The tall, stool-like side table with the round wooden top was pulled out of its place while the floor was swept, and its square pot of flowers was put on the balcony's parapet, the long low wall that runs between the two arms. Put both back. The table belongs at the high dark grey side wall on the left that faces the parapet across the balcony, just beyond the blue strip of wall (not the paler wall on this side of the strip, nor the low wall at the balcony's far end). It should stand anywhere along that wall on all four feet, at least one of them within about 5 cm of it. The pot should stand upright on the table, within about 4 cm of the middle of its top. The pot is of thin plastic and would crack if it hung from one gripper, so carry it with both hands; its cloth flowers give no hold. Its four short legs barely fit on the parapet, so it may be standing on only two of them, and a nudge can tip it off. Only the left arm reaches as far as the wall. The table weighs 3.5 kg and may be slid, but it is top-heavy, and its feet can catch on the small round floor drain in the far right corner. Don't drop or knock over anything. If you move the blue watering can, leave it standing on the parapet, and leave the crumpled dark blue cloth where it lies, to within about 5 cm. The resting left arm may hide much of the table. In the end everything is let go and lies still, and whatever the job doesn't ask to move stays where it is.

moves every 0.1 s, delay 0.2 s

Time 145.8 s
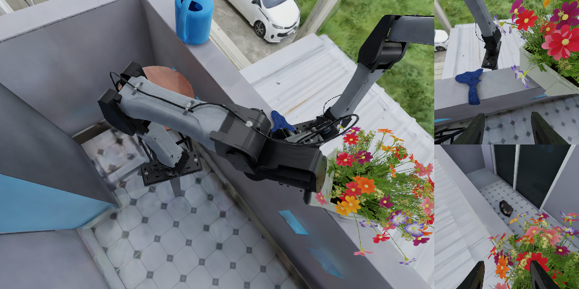C569 R637584270501552414400499498051 L562614289573560532542496409053

L501499503504500500500
L501499503503500500500
L501500503
L501500502
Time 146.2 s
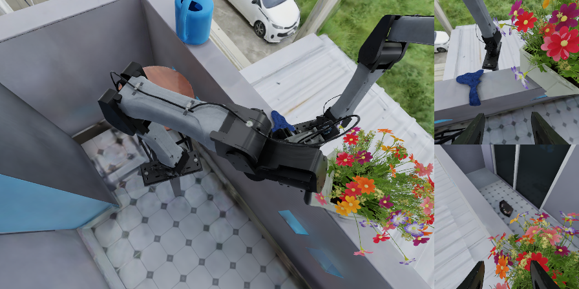C569 R637584270501552414400499498051 L562613289574560532542498409053

hold
hold
hold
hold
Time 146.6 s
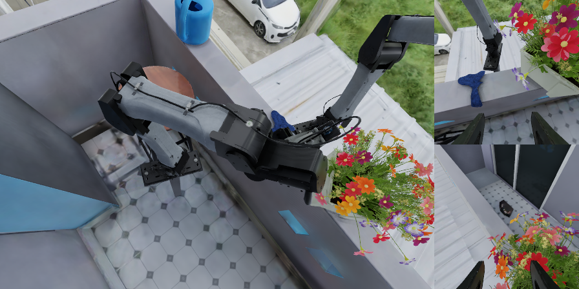C569 R637585270501552415400499498051 L562613289574559533541499409053

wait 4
R496509497501503501500 L510502498499496500500
R492518493502505501500 L520503496498492499500
R488529490503507502500 L532503494496486497500
R485534491503509503500 L537500495494482494500
R483536493503511503500 L539499496492480491500
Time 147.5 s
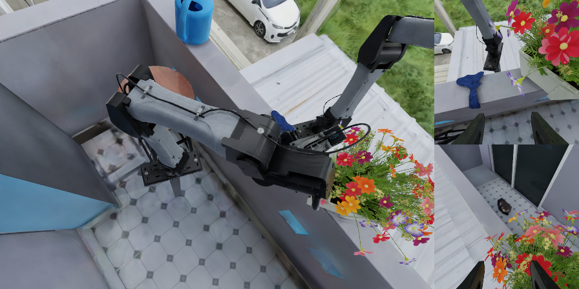C569 R636591267498554416400497500051 L568616287571560537546501411053

R482536494503512503500 L538500497492479491500
R484524497502510502500 L527499500493483492500
R485524499502510502500 L526500501493483492500
R486522498500510502500 L525500502494483492500
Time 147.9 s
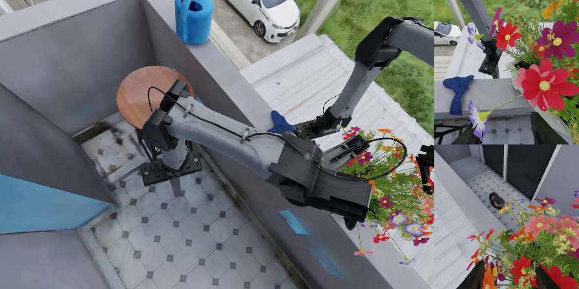C569 R633605263489559420401492508051 L582618284567559545560494420053

R487522499501510501500 L524501502495484493500
R488519500501509501500 L521504502495486494500
R490514500500508501500 L518502502495487494500
R491513501499507501500 L515500503496489494500
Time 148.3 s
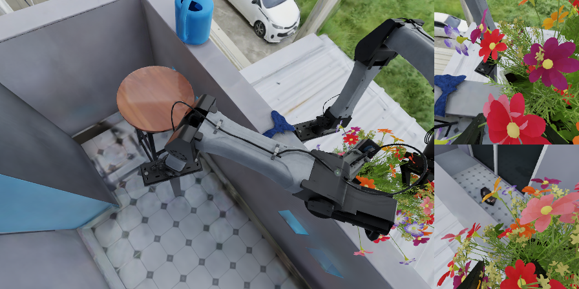C569 R630613262481561423402489516051 L590620282562559552569489429053

R493509501499506500500 L512500503497490495500
R495505502499504500500 L508500504498492497500
R496502502498503500500 L507499504498493497500
R497503502498503500500 L507500504498493497500
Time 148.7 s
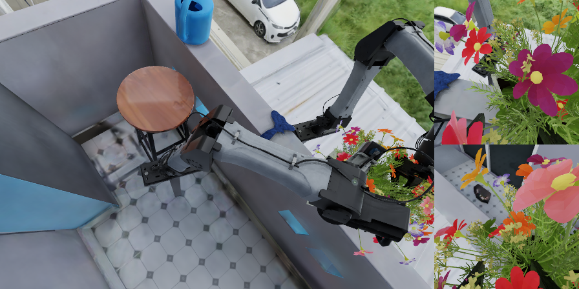C569 R628618262476562425403487520051 L594621282560558555574485435053

R497504502499503499500 L507500504498494497500
R497504502499503499500 L508502503498494497500
R497503501498503499500 L507501504498494497500
R498501502498503500500 L505500504499495498500
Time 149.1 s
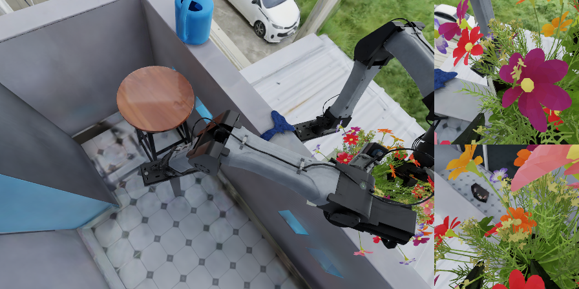C569 R627620261475562426403486522051 L597622281559558556576483438053

R498498502498502500500 L502500505499496498500
R498496502498502499500 L501499505500496499500
R498496502 L500498505500497499500
R499496502 L501499504500497499500
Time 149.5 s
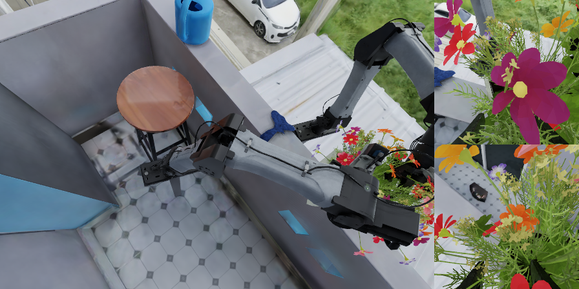C569 R627622261474563427404486523051 L598622281558558557578482440053

R498496502 L501499504
R499496502 L500499503
R499497501 L500500502
hold
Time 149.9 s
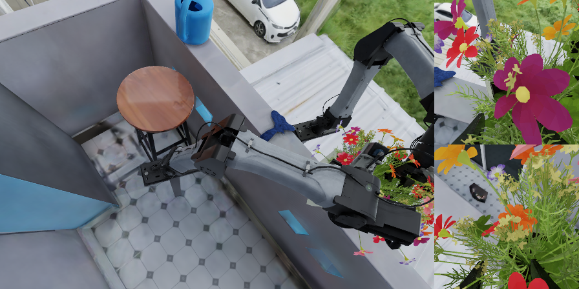C569 R627621262473562426404487524051 L598622282557558558579481441053

hold
hold
hold
R499508499500501500500 L498508503500498500500
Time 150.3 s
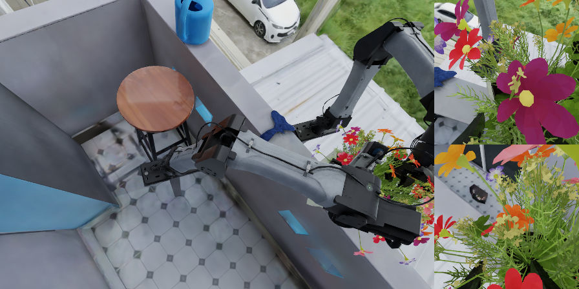C569 R627621262473562426404487524051 L598622282557558559579481442053

R499517498500503500500 L497515505500495501500
R499524499501504500500 L497522506501493502500
R499525499501504501500 L498526506501491502500
R499520499500503501490 L498528505502491503489
R499517500500503500490 L499526505502491503489
